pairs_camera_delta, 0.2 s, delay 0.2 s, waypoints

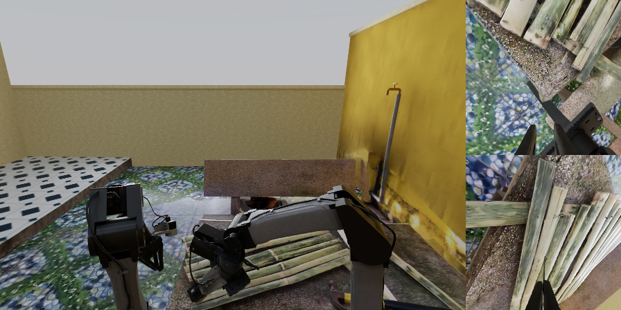R -14 358 701, -7 70 71, -54 -63 56, 3. L -227 335 747, 40 89 22, 73 -17 -67, 20. Camera 655, 0 -96 -29

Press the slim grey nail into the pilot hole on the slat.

R: position x=-25 y=+0 z=+0 rotation rx=+1.9 ry=-10.0 rz=-21.1 grip=-2 | L: position x=+20 y=+30 z=-12 rotation rx=-4.5 ry=+8.4 rz=-3.7 grip=-1
